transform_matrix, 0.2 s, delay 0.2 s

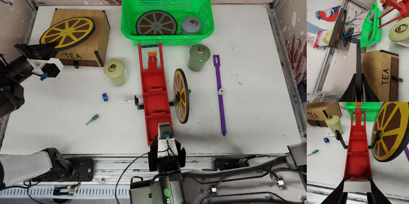R 90 -27 108, 78 11 -62, 12 -99 -3, 32. L 366 309 206, 78 -60 -16, -32 -16 -93, 8. Camera -1 0 700, 34 0 -94, 0 -100 0
right matrix: 0.615 0.116 0.780 0.090 0.047 -0.993 0.111 -0.027 0.787 -0.032 -0.616 0.108; gripper: 0.032
left matrix: -0.536 -0.319 0.781 0.366 -0.783 -0.159 -0.602 0.309 0.316 -0.934 -0.164 0.206; gripper: 0.008

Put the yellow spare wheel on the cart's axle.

right matrix: 0.615 0.117 0.780 0.090 0.047 -0.993 0.111 -0.027 0.787 -0.032 -0.616 0.108; gripper: 0.000
left matrix: -0.048 -0.686 0.726 0.320 -0.636 -0.540 -0.552 0.272 0.770 -0.488 -0.410 0.243; gripper: 0.000
